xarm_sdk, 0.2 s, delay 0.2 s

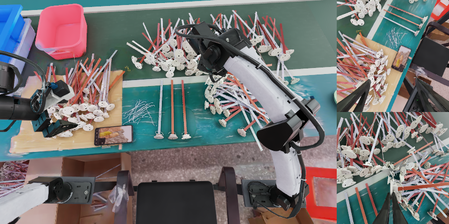R 455 -166 172, 49 -28 -83, -38 -92 8, 3. L 239 321 218, 25 -46 -85, -86 -50 1, 91. Camera 49 3 708, 37 1 -93, 2 -100 0
right.set_servo_cartesian([455.3, -165.8, 172.3, 174.4, -33.8, -19.6])
right.set_gripper_position(26)
left.set_servo_cartesian([238.6, 320.6, 218.2, 179.1, -31.4, -59.4])
left.set_gripper_position(841)

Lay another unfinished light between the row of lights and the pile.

right.set_servo_cartesian([451.1, -159.9, 194.1, 158.7, -48.4, -11.4])
right.set_gripper_position(0)
left.set_servo_cartesian([238.5, 320.6, 218.2, 179.2, -31.4, -59.3])
left.set_gripper_position(850)
